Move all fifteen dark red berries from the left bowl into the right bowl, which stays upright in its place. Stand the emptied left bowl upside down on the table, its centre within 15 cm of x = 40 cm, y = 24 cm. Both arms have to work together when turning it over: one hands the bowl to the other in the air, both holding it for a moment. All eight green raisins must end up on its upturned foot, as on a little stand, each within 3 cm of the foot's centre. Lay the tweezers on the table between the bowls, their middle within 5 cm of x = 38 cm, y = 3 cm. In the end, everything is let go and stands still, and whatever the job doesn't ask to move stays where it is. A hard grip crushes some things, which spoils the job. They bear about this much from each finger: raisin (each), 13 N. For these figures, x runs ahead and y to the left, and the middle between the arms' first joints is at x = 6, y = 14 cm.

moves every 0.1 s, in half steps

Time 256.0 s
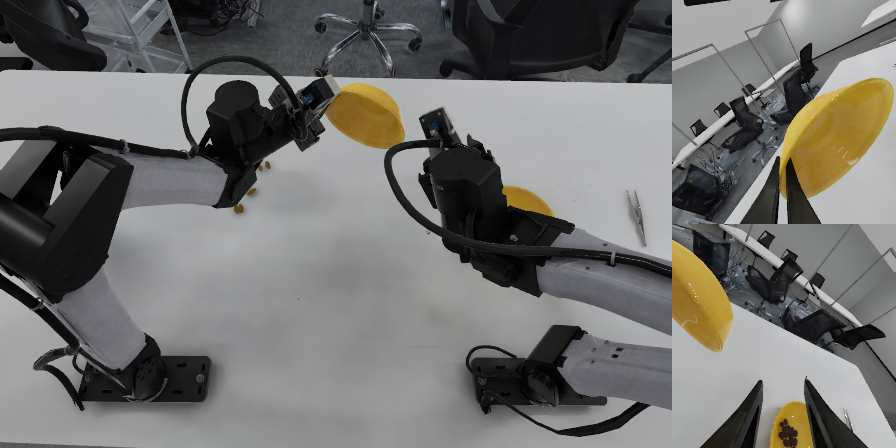C562 R545626354513530595585448505039 L498625379572506569556552436003

R562512499483506520500 L496518475519500526497
R576506501482510523500 L497518472523500530497
R546496501490506523500 L499516476518500524497
R541496502490504523500 L498518477519500526497
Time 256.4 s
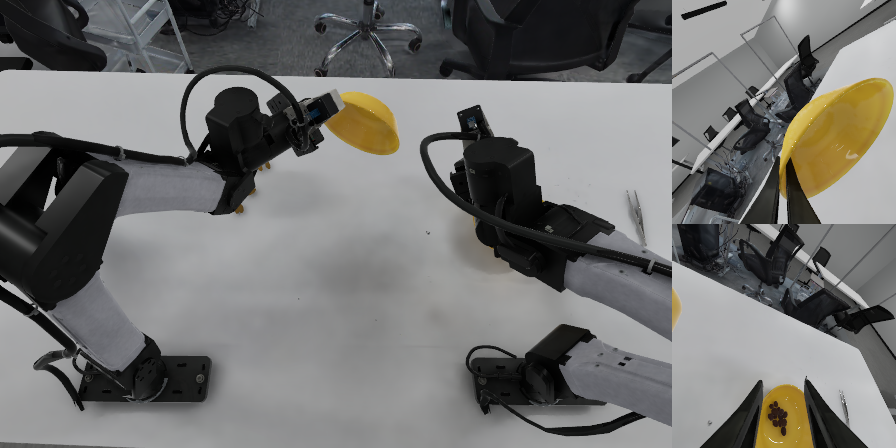C562 R558630353518542589587452505039 L497626377571508570551563441003

R552494503486504521500 L495520476520500527497
R568490504484508522500 L495522474523500530497
R539480506493502520500 L498516477518500524497
R538482507493500520500 L498516477518500524497
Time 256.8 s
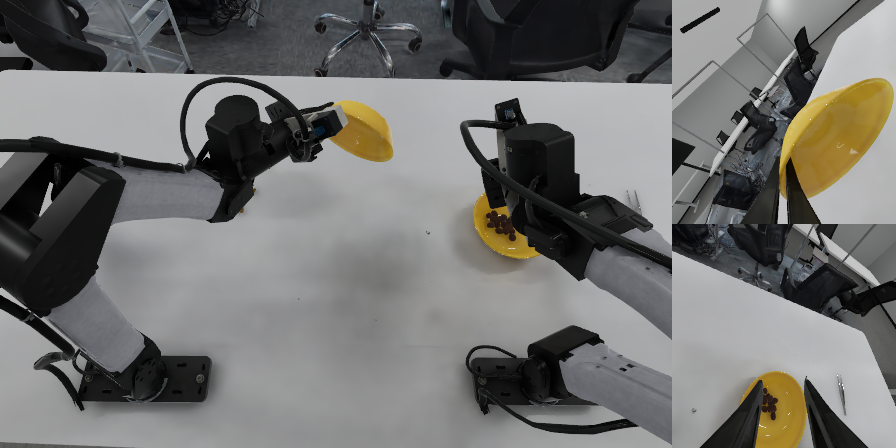C562 R570633352521554582591458504039 L496628374569510571543573448003

R549488506487502520500 L495518476519500526497
R565490507483504518500 L494520475520498530497
R536484508492498513500 L497516480518500524497
R536488508490496513500 L496516478519500526497
